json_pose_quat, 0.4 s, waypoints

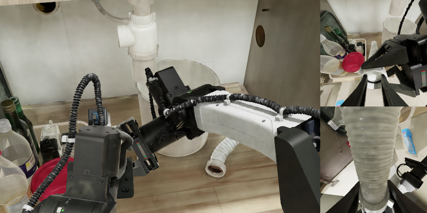R 275 116 262, -19 92 -33, -57 -38 -73, 55. L 260 115 275, 83 -7 -56, -9 -100 0, 29. Camera -162 88 772, 74 -13 -65, -17 -98 0
{"right": {"position": [0.275, 0.116, 0.262], "rotation": [0.521, -0.793, 0.197, 0.248], "gripper": 0.055}, "left": {"position": [0.260, 0.115, 0.275], "rotation": [0.020, 0.881, -0.039, 0.471], "gripper": 0.029}}

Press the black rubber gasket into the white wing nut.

{"right": {"rotation": [0.520, -0.793, 0.198, 0.247], "gripper": 0.014}, "left": {"position": [0.265, 0.115, 0.273], "rotation": [0.021, 0.880, -0.039, 0.474], "gripper": 0.030}}
